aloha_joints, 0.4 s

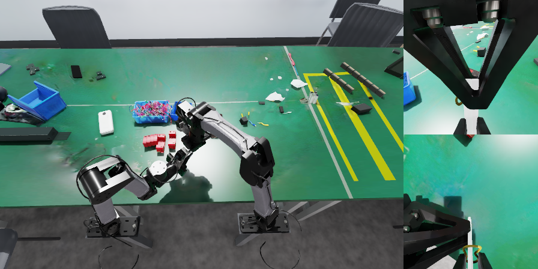R joints 43 114 108 -79 -6 2, 281 -25 155, -2 14 -99, 65 -75 -12, 14. L joints -53 103 23 74 -9 9, 275 -6 118, 71 -69 -13, -70 -69 -18, 11. Camera -164 -46 989, 52 -2 -85, -3 -100 0
[-0.919, 1.806, 0.399, 1.288, -0.151, 0.149, 0.12, 0.745, 1.994, 1.892, -1.378, -0.105, 0.034, 0.15]

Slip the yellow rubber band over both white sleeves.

[-0.919, 1.800, 0.401, 1.286, -0.155, 0.148, 0.09, 0.744, 1.966, 1.876, -1.368, -0.101, 0.034, 0.33]
